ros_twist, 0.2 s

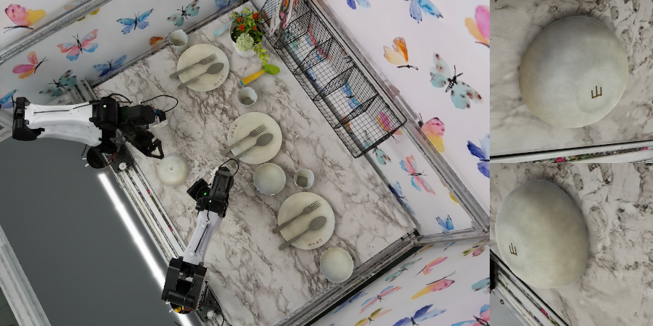R 181 -12 99, -19 63 -75, 20 -72 -66, 0. L 128 176 127, 13 -45 -89, 27 -84 47, 91. Camera 197 -303 1445, 13 20 -97, 84 -54 0

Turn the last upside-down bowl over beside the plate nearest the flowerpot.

right_twist: {linear: {x: -0.002, y: 0.004, z: -0.012}, angular: {x: 0.00, y: 0.00, z: 0.00}}
right_gripper: {position: 0.000}
left_twist: {linear: {x: 0.002, y: -0.005, z: -0.013}, angular: {x: 0.00, y: 0.00, z: 0.00}}
left_gripper: {position: 0.093}
